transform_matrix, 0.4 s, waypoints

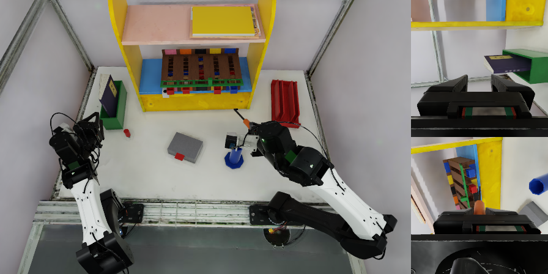R 208 -177 311, 83 26 -50, -53 7 -84, 18. L 271 350 250, 98 -8 -16, -16 2 -99, 35. Camera -198 -24 969, 49 -1 -87, 1 -100 1
right matrix: 0.184 -0.531 0.827 0.208 -0.964 0.066 0.258 -0.177 -0.192 -0.844 -0.500 0.311; gripper: 0.018
left matrix: -0.085 -0.164 0.983 0.271 -0.996 0.016 -0.083 0.350 -0.003 -0.986 -0.164 0.250; gripper: 0.035

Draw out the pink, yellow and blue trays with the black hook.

right matrix: 0.248 -0.814 0.525 0.165 -0.951 -0.101 0.292 -0.197 -0.185 -0.572 -0.799 0.305; gripper: 0.000
left matrix: -0.086 -0.163 0.983 0.271 -0.996 0.018 -0.084 0.349 -0.004 -0.986 -0.164 0.251; gripper: 0.036
